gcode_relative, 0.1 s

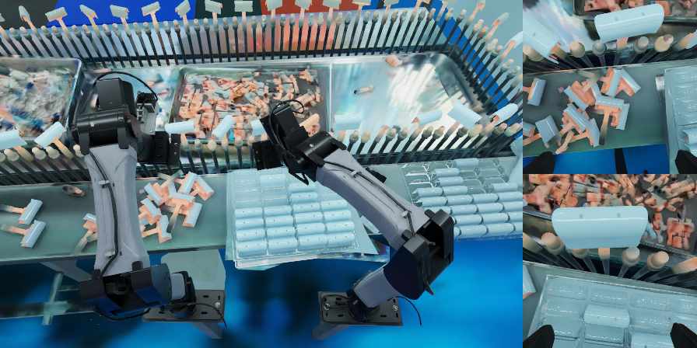R 343 -6 251, 65 16 -75, 25 -97 1, 91. L 279 273 315, 47 -2 -89, 0 -100 2, 92. Camera -142 28 907, 53 1 -85, 2 -100 0

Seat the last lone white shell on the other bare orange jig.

T1 G91 G1 X-2.0 Y-1.7 Z-11.0 A0.4 B-0.4 C-0.8 S92.0
